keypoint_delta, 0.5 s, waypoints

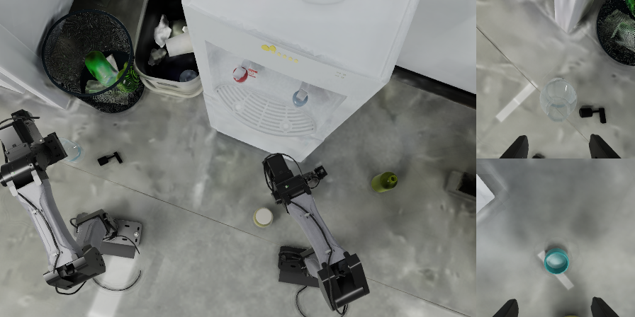R 155 1370 91, 15 98 9, 53 -1 -85, 62. L -491 1211 194, -17 92 35, 91 0 43, 52. Camera 1447, 0 99 14, 100 0 0

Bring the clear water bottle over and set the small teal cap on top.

R507549506494498510499503502 L491539519496500497505500500
